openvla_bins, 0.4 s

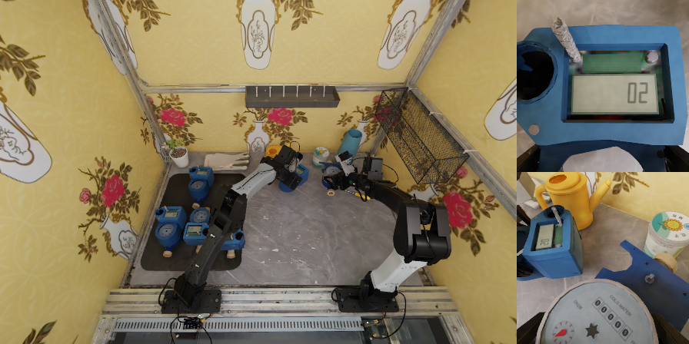R 328 12 941, -51 -17 85, 82 -39 41, 78. L 149 30 1009, 41 22 89, 71 54 -46, 86. Camera 883, -1 -65 -76

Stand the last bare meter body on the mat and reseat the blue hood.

128 127 128 128 128 128 169 128 128 128 128 128 128 204
